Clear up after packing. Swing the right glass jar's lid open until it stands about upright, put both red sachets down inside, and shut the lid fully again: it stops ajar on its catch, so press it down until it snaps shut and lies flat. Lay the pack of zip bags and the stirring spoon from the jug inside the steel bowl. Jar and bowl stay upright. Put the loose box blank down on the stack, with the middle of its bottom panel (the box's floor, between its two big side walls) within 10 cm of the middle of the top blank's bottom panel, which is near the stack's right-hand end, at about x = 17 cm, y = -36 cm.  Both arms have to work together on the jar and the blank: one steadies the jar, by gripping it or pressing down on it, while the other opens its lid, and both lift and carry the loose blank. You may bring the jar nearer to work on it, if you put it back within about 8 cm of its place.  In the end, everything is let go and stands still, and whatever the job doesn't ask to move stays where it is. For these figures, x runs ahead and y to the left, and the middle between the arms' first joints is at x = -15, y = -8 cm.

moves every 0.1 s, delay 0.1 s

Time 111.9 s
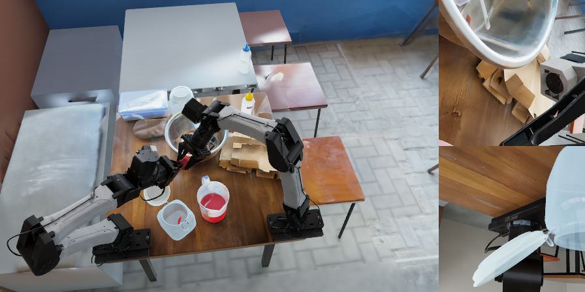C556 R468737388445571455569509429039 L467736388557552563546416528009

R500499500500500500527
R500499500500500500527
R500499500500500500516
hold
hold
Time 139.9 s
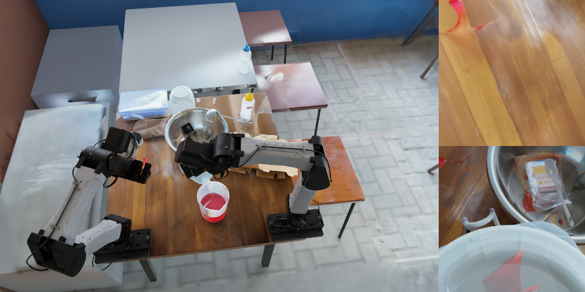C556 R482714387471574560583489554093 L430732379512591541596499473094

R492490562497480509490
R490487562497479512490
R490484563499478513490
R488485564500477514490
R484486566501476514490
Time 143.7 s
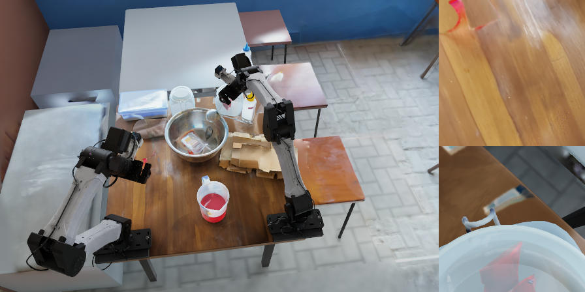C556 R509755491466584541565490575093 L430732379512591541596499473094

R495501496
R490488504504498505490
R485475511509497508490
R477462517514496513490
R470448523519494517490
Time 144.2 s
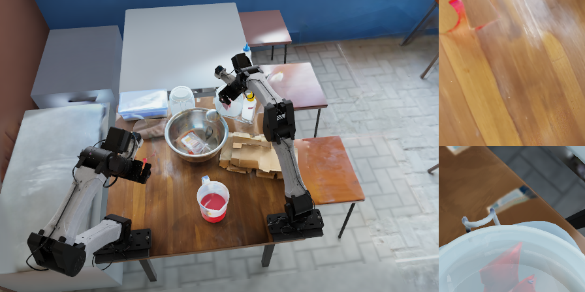C556 R508755491464584540564491576093 L430732379512591541596499473094

R466446524520493519490
R463444524521493520490
R462448522520493520490
R462452519519492520490
R465454518518493519490
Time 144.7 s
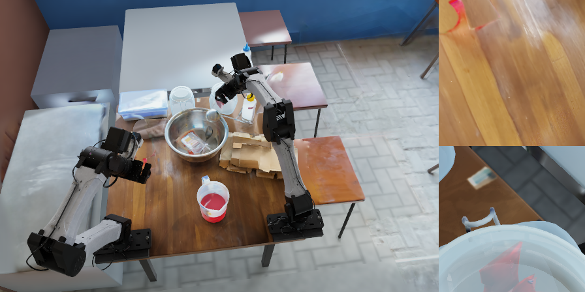C556 R502754492453578541560495580093 L430732379512591541596499473094

R467455518517494518490
R474463516515496515490
R479472514512497512490
R486487508506499508490
R491495504502500505490
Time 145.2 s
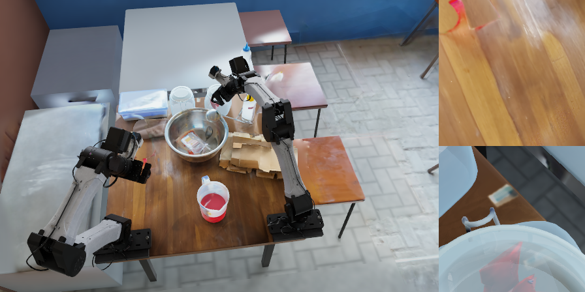C556 R498756491446575540557498582093 L430732379512591541596499473094

R493500502501501503490
R496508499498501501490
R496508499
R496508499
R496507499
R496507499
R496507499
R496507499
R496507499
R496507499
R496507499
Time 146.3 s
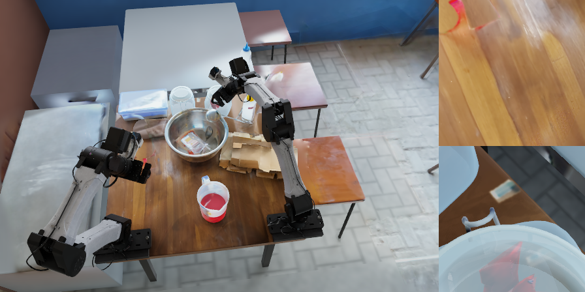C556 R498757491447575539557499582093 L430732379512591541596499473094

R496507499
R497507499
R497507498
R498507498
R498506498
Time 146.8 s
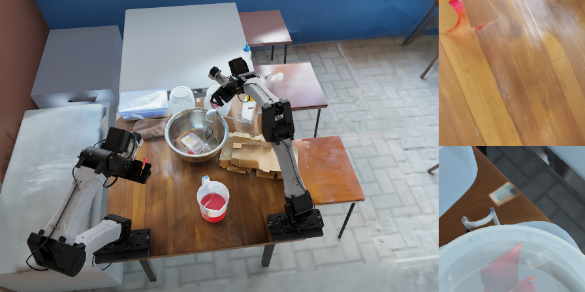C556 R498757491447575539558499581093 L430732379512591541596499473094

R499506498
R500506498
R500506498
R500506498
R500506498
R500506498
R500506498
R500506498
R500505498
R497504496498499501514
R494502494498498501500
R497496492
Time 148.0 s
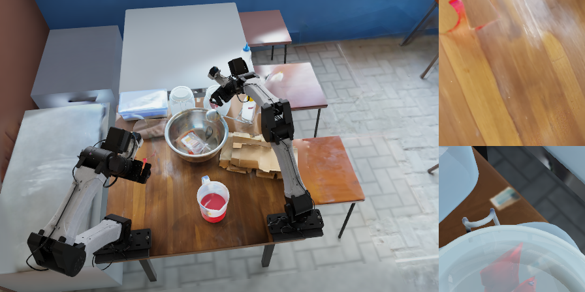C556 R497757491445574539558500581094 L430732379512591541596499473094

R503487491
R506481490
R509475489
R516460486500501498500
R522446483500503498500
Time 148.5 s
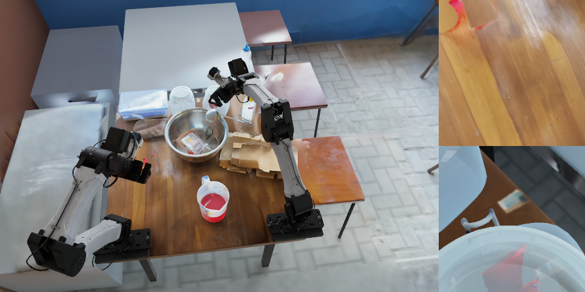C556 R496757491443573537557502582095 L430732379512591541596499473094

R530430478501505497500
R535416479504507497500
R540406471508512498500
R546404464511517498500
R553412451511523497500
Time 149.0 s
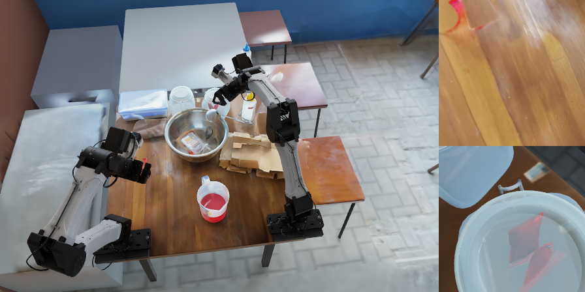C556 R502746478446578531561511579095 L430732379512591541596499473094

R555417450513527496500
R553427455514527496500
R551433462515527495500
R541445475515523495500
R535455482513519495500
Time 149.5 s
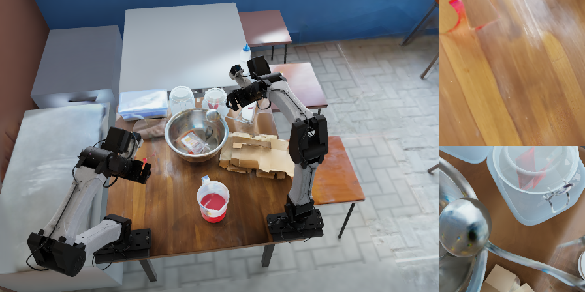C556 R517726455457579543579510561095 L430732379512591541596499473094

R527466493512514496500
R523473499511510495500
R520474503511507496500
R518471503512505496500
R517471504512505496500
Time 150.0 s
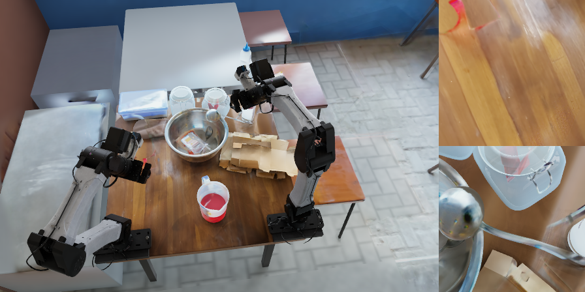C556 R520723451462580547585509553095 L430732379512591541596499473094

R517471504512505496500
R515472503512504496500
R512477503510503497500
R508485503507502498500
R504495504504501499500
